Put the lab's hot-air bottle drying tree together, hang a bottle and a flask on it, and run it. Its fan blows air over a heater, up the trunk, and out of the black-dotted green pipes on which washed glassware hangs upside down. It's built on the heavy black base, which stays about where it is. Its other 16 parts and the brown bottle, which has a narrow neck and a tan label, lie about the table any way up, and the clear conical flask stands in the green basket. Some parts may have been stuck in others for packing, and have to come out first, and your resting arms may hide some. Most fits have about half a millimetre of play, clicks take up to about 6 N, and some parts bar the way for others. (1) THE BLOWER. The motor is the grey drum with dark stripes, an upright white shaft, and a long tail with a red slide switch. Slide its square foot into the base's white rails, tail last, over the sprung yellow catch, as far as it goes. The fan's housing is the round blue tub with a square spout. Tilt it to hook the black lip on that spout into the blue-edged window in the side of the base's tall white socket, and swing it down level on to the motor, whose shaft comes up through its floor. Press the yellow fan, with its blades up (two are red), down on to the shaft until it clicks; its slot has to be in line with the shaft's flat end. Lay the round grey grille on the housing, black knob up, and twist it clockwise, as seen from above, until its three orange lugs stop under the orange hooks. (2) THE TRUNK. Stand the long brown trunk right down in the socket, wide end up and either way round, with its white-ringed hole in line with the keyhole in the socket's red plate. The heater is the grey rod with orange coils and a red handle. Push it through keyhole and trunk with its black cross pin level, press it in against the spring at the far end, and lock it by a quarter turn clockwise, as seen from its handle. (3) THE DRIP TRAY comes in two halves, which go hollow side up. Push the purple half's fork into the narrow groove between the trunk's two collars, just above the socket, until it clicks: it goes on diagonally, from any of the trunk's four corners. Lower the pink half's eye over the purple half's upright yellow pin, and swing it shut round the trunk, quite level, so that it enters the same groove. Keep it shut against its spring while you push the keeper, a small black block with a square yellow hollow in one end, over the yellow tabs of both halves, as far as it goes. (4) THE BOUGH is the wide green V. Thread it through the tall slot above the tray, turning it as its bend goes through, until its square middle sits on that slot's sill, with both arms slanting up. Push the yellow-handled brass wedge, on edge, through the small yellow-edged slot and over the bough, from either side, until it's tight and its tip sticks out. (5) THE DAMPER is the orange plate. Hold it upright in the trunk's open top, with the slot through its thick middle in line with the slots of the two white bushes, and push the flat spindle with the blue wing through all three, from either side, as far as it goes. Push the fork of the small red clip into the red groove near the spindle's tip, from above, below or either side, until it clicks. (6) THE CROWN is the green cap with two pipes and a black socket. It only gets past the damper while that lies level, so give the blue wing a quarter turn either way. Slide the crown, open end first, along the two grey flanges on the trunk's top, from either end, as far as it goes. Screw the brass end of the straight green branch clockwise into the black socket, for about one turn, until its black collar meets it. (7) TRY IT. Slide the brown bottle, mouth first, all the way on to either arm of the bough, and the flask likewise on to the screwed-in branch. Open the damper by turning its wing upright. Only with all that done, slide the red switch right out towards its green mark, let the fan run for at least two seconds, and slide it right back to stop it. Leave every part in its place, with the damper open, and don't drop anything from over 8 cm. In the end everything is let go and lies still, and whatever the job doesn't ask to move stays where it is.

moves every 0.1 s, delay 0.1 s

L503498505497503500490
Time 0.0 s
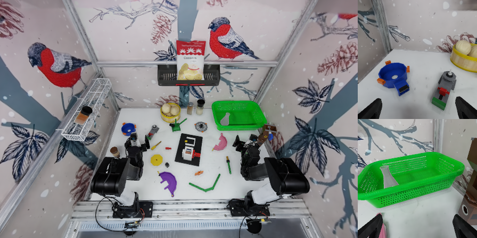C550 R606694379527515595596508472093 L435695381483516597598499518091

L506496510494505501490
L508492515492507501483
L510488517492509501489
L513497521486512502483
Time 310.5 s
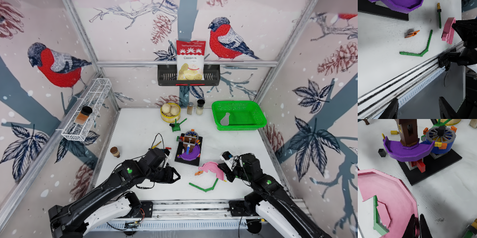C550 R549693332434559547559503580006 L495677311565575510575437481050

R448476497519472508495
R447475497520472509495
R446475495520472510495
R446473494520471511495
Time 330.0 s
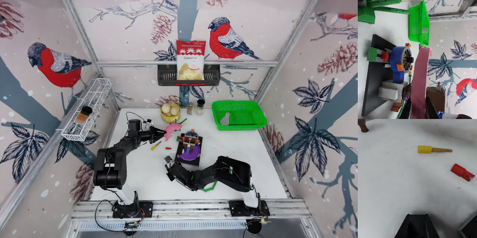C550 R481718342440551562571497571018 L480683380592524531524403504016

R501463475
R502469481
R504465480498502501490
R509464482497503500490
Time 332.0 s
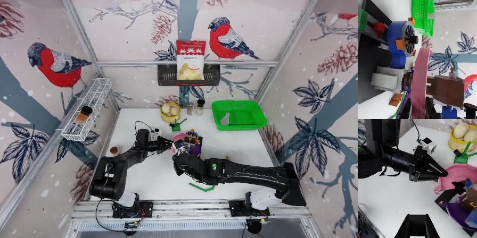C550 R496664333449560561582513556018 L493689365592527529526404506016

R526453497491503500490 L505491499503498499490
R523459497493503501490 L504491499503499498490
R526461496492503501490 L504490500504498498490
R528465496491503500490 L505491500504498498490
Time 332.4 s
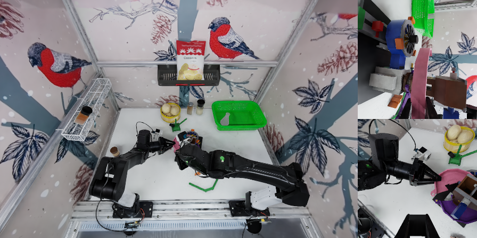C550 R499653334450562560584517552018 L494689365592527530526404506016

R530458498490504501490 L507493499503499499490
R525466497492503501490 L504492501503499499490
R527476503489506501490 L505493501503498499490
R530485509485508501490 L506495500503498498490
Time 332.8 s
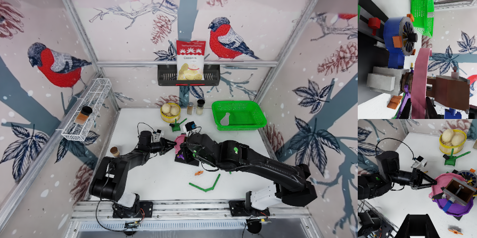C550 R505640336450563559585524546018 L496690364592526530526404505016

R527487511485508502490 L507495500502499498490
R527488515483509505490 L504494501502499498490
R527494517481509507490 L501493504502498499490
R527499522479511509490 L500494504
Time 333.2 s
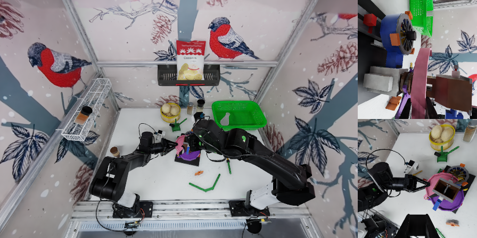C550 R513636345454569556589534531018 L498690363592526530526403504016

R527502525478512510490 L500495503
R523501522478511512490 L500495502
R521499521479510513490 L500495502
R520498521479510514490 L500495502
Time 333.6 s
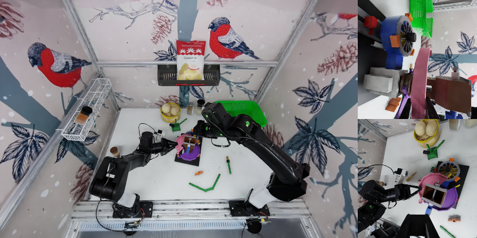C550 R523638359457575550588548504018 L498689364592525531525403505016

R520497520479510514490 L500496501
R519497520479511514490 L500497500
R518498519478511514490 L500497500
R518503517478511513490 L500497500
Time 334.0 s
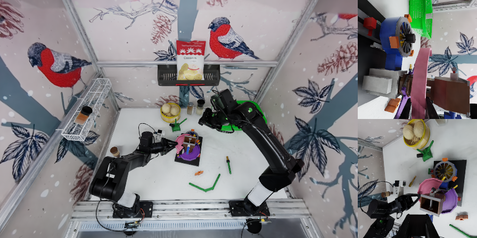C550 R530638371455577545581557483018 L498689364592525531525403505016

R518507515477511513490 L500497500
R517517510475510511490 L500498500
R515522507474509510490 L500498500
R510531499475507507490
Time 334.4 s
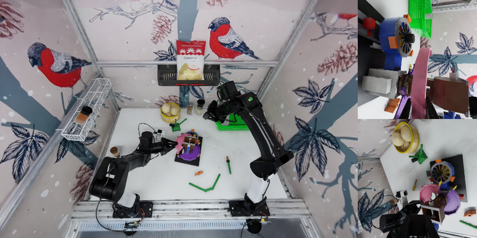C550 R537644381454581536570558459018 L498689364592525531525403504016

R507536492476506505490
R504533488479504504490
R504534488480504503490
R503535491481504503490
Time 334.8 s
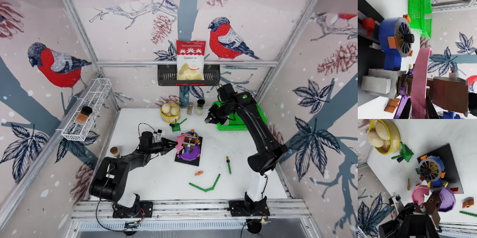C550 R540657381455587521565548441018 L498689364592525532525403504016

R505538493481504502490
R504541494481504502490
R503541494481504502490
R503538493482504503490
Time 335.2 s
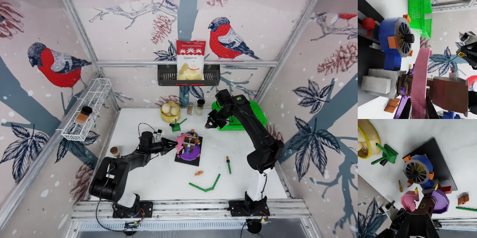C550 R543672381457590507562536430018 L498689364592525532525403504016

R503537494482504503490
R503537494481504502490
R501524493485503502490
R501522491486503502490
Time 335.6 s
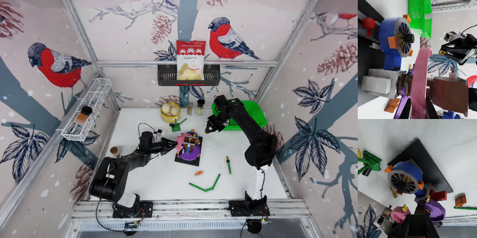C550 R544684383457590497559525423018 L498689364592525532525403504016

R501518489487503503490
R502519489486503503490
R501514490488502502490
R501513490489502502490
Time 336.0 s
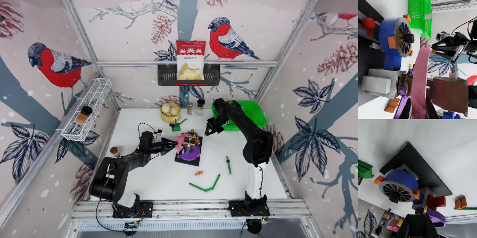C550 R545690383457590492557520420018 L498689364592525532525403504016

R500509489490502502490
R500508489490502502490
R501508489489502502490
R501508489489502502490
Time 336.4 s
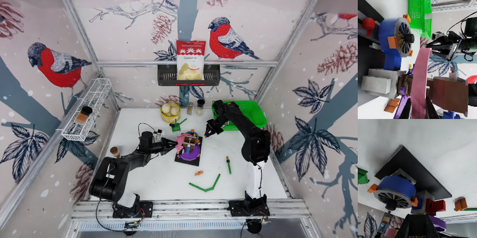C550 R545694383457590488556516418018 L498689364592525532525403504016

R501507488490501502490
R500505488490501502490
R500503488490501502490
R500502488491501502490
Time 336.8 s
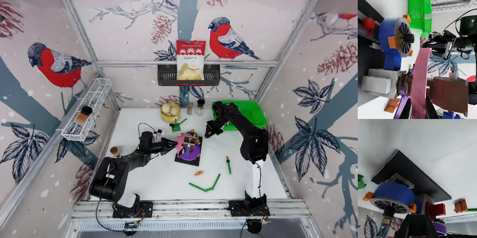C550 R546697383457589486555514418018 L498689364592525532525403504016

R500498488492501502490
R500494487493501502490
R499493487494501502490
R499493487494501503490
R499493487494501503490
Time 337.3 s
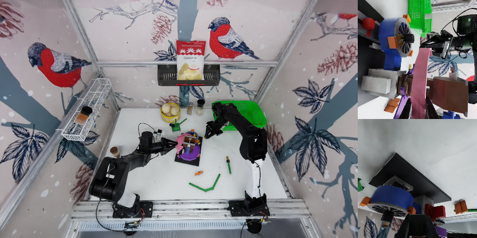C550 R546698383456589485554512417018 L498689364592525532525403504016

R500494488494500502490
R501494490495500501490
R501495493497500500490
R500496497
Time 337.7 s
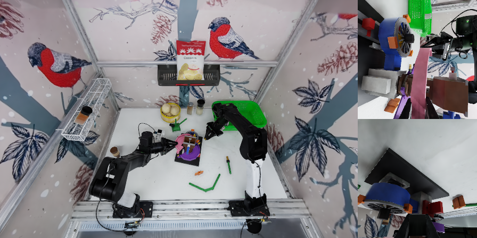C550 R546698380455587480554508416019 L498689364592525532525403504016

R500496500
R500497501
R499497502
R499497502
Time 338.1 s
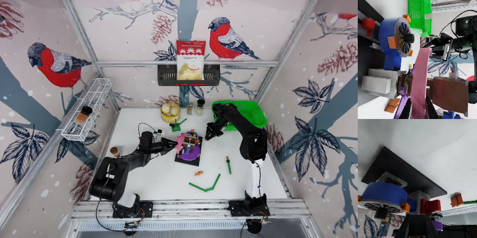C550 R546698380456587479554508416019 L498689364592525532525403504016

R499497502
R499497502
R499497502
R500497502
R500498502
R500498502
R500498501
hold
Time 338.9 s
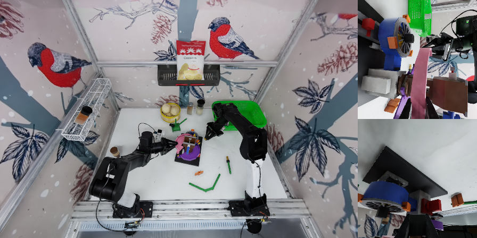C550 R546697380455587480554508416019 L498689364592525532525403504016

hold
hold
hold
hold
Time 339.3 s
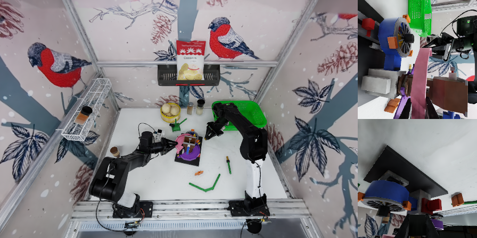C550 R546697380455587481554509416019 L498688364592525532525403504016

hold
L500503499
L500506499501499500490
L501509499502498499490
L501512498
L500516498
L499516499498498500490
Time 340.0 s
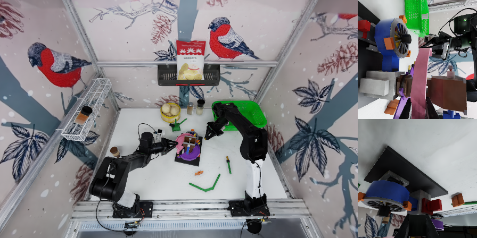C550 R546697380455587481554509416019 L498689364592522532524403499016

L499515500497498500490
L499516499497498501490
L499517499496498501490
L498518498496498501490
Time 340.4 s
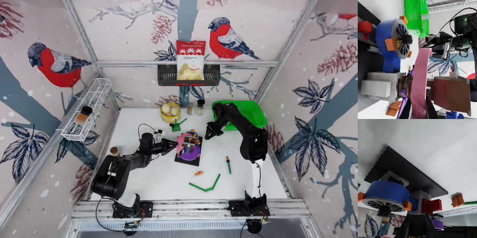C550 R546697380455587481554509416019 L498690364592522533524403498016

L499517498496498501490
L499516498496498501490
L499514498496498501490
L499513498496498501490
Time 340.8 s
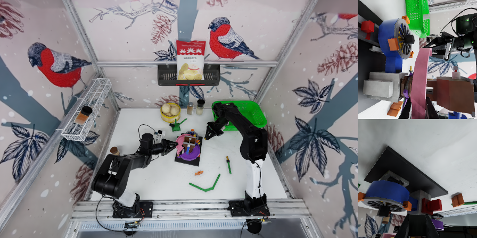C550 R546697380455587481554509416019 L498690364592522533524403499016

L498514498496498501490
L499514497496498500490
L499512498496499500490
L499506499
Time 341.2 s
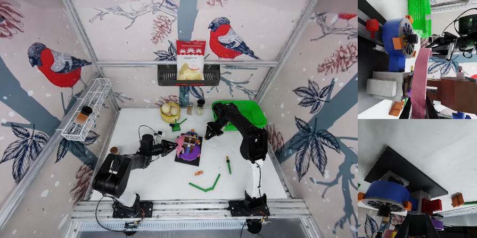C550 R546697380455587481554509416019 L498694363591524533525403502016

hold
hold
hold
hold
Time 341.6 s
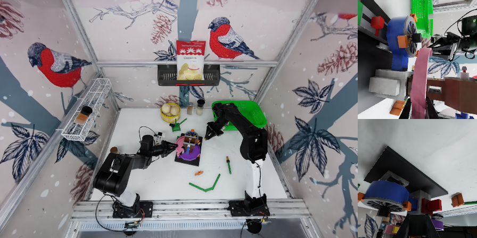C550 R546697380455587481554509416019 L498694363591524533524403502016

hold
L500500500
L500501500
L500502500
L500504500
L500505500
L500507500
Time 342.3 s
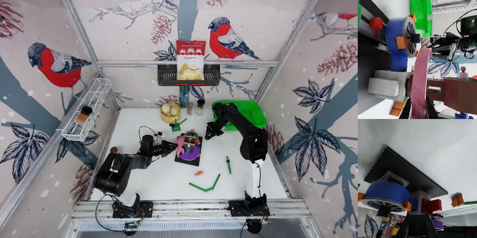C550 R546697380455587481554509416019 L498694364591523533524403502016

L500507499
L500507499
L500507498
L500508498
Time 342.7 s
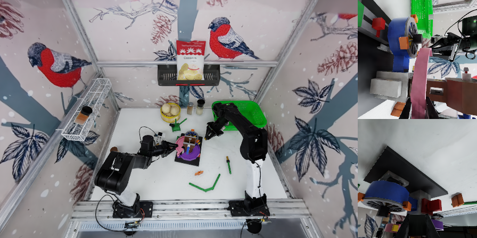C550 R546697380455587481554509416019 L498695364591523533524403502016

L500507498
L500506498
L500506499
L500506499
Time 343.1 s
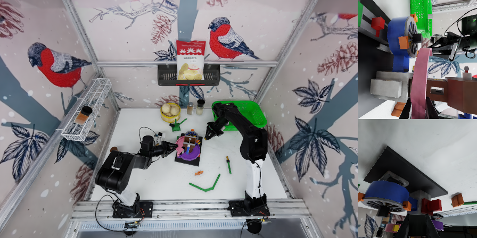C550 R546697380455587481554509416019 L498695364592522533523403501016

L499506499
L499506499
L499506499
L499505499
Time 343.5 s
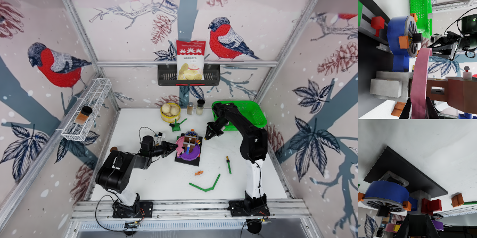C550 R546697380455587481554509416019 L498696363592522533523403501016

L499504500
L499502500
L501498500
L501496500
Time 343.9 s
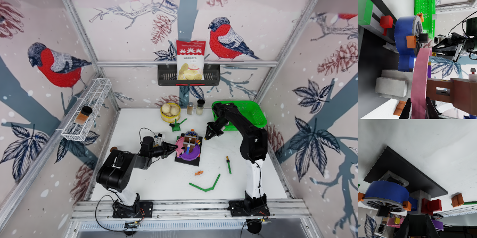C550 R546697380455587481554509416019 L498698363591524533524403504016

L501496500
L500496500
L501496500
L501496500
L501496500
L500496500
L500498500
L501499500
L501500500
L501502500
L500503500502500499490
L500504500
L500505500
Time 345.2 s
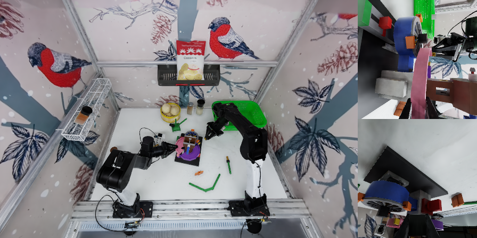C550 R546697380455587481554509416019 L498698364591523534524403502016

L500505500
L500504500
L500504499
L501504499
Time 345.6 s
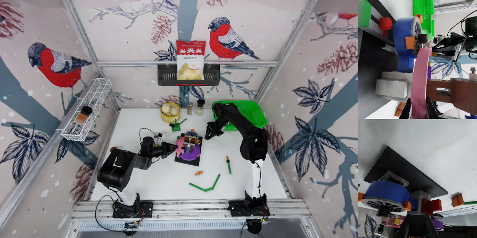C550 R546697380455587481554509416019 L498698364591523534524403501016

L501504499
L500503499
hold
hold
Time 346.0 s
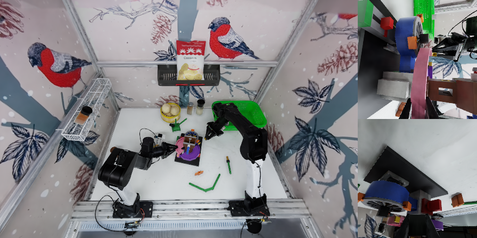C550 R546697380455587481554509416019 L498699364591523534524403501016

hold
hold
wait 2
L502501500499504500490
L503501501499507501490
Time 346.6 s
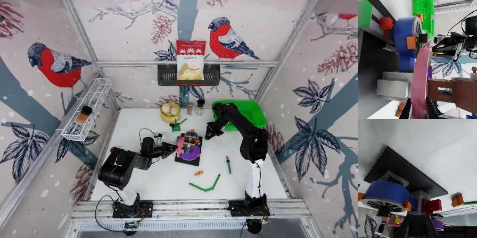C550 R546697380455587481554509416019 L498699363592523533524403501016

L504501501499509501490
L505500501500510501490
L504501501500510501490
L504500501500510502490
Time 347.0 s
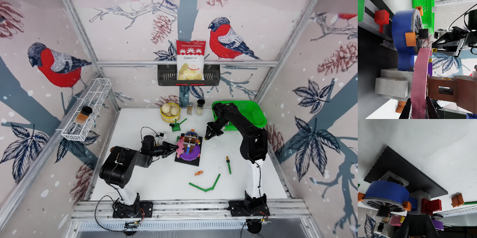C550 R546697380455587481554509416019 L499699363594523525523403500016

L503500501501507502490
L501500501501504501490
hold
hold
